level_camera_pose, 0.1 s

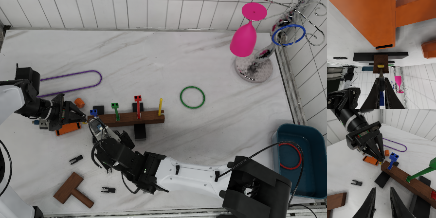R -133 741 251, -57 53 63, 73 -2 68, 29. L -213 781 327, 72 69 8, -11 1 99, 10. Camera 849, 6 90 42, 100 -6 0
R467685313443553563573498568029 L447695332572569508489501599010

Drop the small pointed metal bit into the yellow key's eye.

R467685313443553563573498568030 L447697331572569507489502599000
